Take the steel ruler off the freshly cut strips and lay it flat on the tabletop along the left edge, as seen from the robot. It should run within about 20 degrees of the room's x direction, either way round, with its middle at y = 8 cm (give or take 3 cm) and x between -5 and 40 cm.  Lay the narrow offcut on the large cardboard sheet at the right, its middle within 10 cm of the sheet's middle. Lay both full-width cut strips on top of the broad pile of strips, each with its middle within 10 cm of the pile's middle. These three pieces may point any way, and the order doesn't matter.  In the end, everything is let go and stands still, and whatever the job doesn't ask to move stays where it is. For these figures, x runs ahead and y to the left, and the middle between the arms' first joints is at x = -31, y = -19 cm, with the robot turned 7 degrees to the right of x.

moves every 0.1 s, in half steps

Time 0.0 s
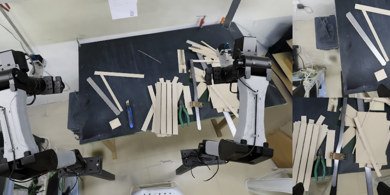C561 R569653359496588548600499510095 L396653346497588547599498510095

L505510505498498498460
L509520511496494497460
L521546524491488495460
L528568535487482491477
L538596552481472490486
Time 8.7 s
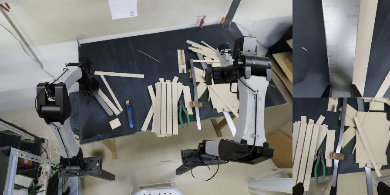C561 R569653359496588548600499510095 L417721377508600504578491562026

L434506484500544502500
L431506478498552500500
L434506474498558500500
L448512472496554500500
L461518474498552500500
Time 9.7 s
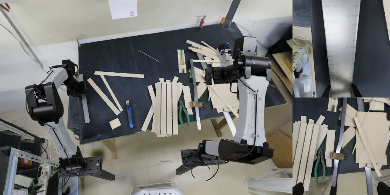C561 R569653359496588548600499510095 L400723374508600502596491528026

L503528490496504498500
L503524492
L503524492496502497500
L503524490494502497500
L503524490494502497500
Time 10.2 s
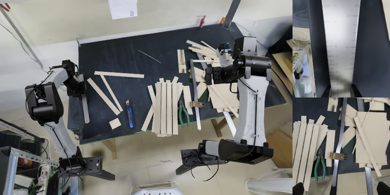C561 R569653359496588548600499510095 L400723374509600503596491527026

L503522490494500499500
L503518492
L502510496
hold
hold
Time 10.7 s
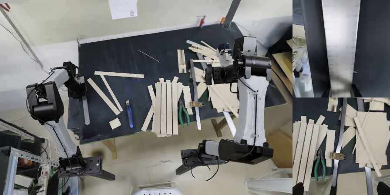C561 R569653359496588548600499510095 L401726373509600500596491527026

hold
L500498500500500500514
L500496500500500500508
L500486500
L500474500
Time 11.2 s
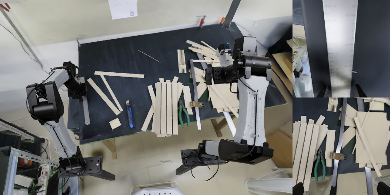C561 R569653359496588548600499510095 L401726373509600500596491527035

L514456498502494502500
L526440499505490505500
L562444497511476511500
L592450495518466516500
L609466489520458520500
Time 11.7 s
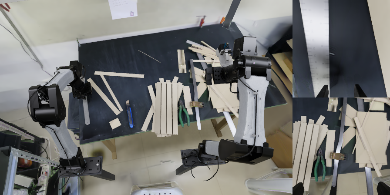C561 R569653359496588548600499510095 L412722371506600502594494534035

L606478495523450523500
L589484503525446523500
L577484507527444523500
L557480507526450519500
L541476509524456517500
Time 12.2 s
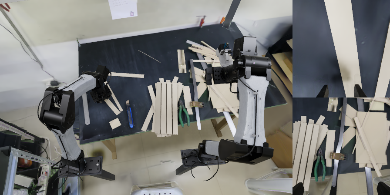C561 R569653359496588548600499510095 L433723368492599509585502553035

L523474509520464514500
L513474510518470512500
L501476512515478508500
L495476513513486507500
L495478513511492507500
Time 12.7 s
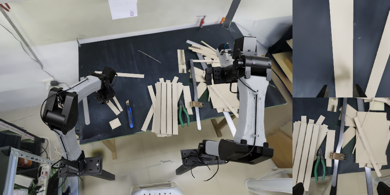C561 R569653359496588548600499510095 L435723368487598512577503564035

L497478512509494505500
L497478510509496505500
L499478510509496505500
L499478510509498505500
L499480508506498503500
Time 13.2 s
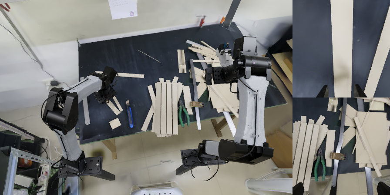C561 R569653359496588548600499510095 L435722369484598514576503565035

L499484506
L498488502
L498496498
L500500496
hold
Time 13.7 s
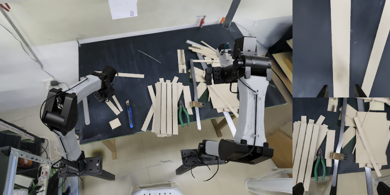C561 R569653359496588548600499510095 L435720369483597516575502566035

hold
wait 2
L500514500
L502526500
L502536498
L500546496
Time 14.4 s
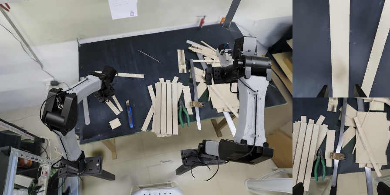C561 R569653359496588548600499510095 L435721370484597517575501566035

L499546494
L502544496
L500544496
L499544494
L499542492494500501500
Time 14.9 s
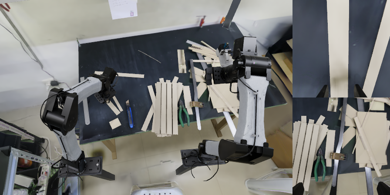C561 R569653359496588548600499510095 L435723370484597519575499566035

L499538492494500501500
L499536490494500501500
L499534490492500501500
L499534488492500501500
L499530490492500501500
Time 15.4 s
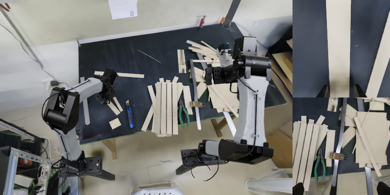C561 R569653359496588548600499510095 L435725370484597518575500566035

L499518492
L502506498
L502506498
L502506498
L502506498
L502506498
L500506498
L500506498
L502506498
L502506498
L502506498
L500506498500500498487
L500506498500500498487
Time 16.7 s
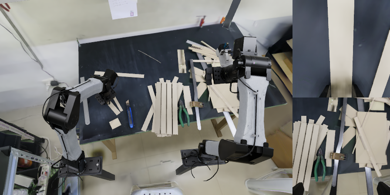C561 R569653359496588548600499510095 L435727369484597516575502566028

L500506498498500500492
L502506496
L500506496
L500506496
L500494498498500500506
L500482496
L500454498
L502428498
L500408500
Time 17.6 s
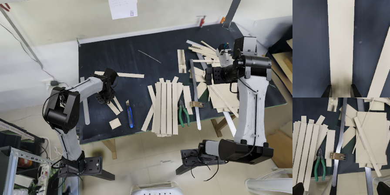C561 R569653359496588548600499510095 L435724369484598514575503566026

L498396504
L496400502506500499500
L494404499508500499500
L494418499508500501500
L496430502510500501500
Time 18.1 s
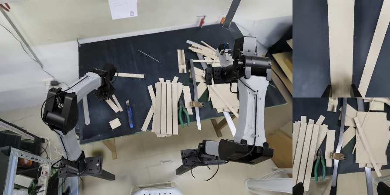C561 R569653359496588548600499510095 L436717368484598511576505565026

L497440504510500501500
L495444507512500501500
L495444509512500501500
L495444511512500501500
L495448511512500501500
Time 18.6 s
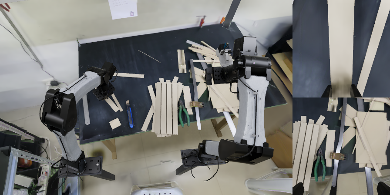C561 R569653359496588548600499510095 L436714368485598512576504565026

L495464509510500501500
L494486503
L496502498
L498506500
L498506500
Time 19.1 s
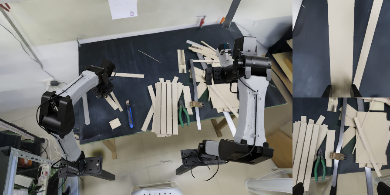C561 R569653359496588548600499510095 L435709369485597517575501566026

L498506500
L500506498
L500506498
L500506498
L500506498
L500506498
L500506498
L514506496498502500500
L527504493500506500500
L563502484500516500500
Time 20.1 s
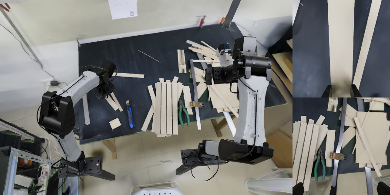C561 R569653359496588548600499510095 L437709368484597517577501564026

L590502477500522500500
L625500469500530500500
L643498465500534500500
L655496465500536500500
L655494465500536500500
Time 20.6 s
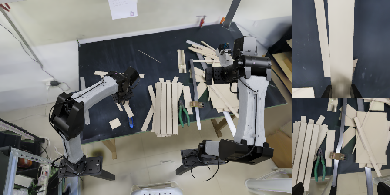C561 R569653359496588548600499510095 L465709361490597521591501542026

L651494464498534502500
L649496462498534502500
L646498458498534504500
L644500457498536504500
L636504458498534504500
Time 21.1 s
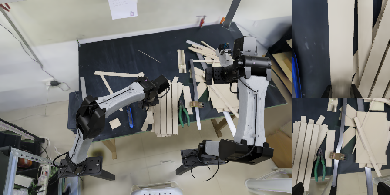C561 R569653359496588548600499510095 L499708354497597524599499516026

L626512461497534506500
L589530469497528508500
L560544477497522508500
L522552483495514509500
L511548495497508506500
